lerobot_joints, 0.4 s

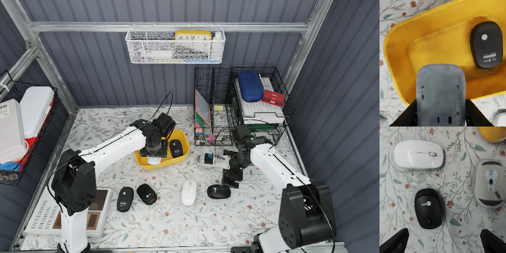R joints 10 85 60 -54 -18 -69, 274 -198 114, 10 34 -93, 98 -17 4, 88. L joints -38 116 97 -58 -17 -33, 377 76 116, 34 9 -94, -2 -99 -10, 56. Camera -118 -50 886, 63 -2 -77, -2 -100 1
{"right_j1.pos": 10.3, "right_j2.pos": 85.3, "right_j3.pos": 60.0, "right_j4.pos": -54.3, "right_j5.pos": -18.2, "right_j6.pos": -68.6, "right_grip.pos": 99, "left_j1.pos": -37.6, "left_j2.pos": 115.8, "left_j3.pos": 97.1, "left_j4.pos": -58.3, "left_j5.pos": -17.3, "left_j6.pos": -32.6, "left_grip.pos": 63}

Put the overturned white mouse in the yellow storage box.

{"right_j1.pos": 8.6, "right_j2.pos": 84.4, "right_j3.pos": 57.1, "right_j4.pos": -58.7, "right_j5.pos": -20.9, "right_j6.pos": -79.6, "right_grip.pos": 100, "left_j1.pos": -33.5, "left_j2.pos": 129.5, "left_j3.pos": 119.2, "left_j4.pos": -73.0, "left_j5.pos": -23.3, "left_j6.pos": -47.2, "left_grip.pos": 18}
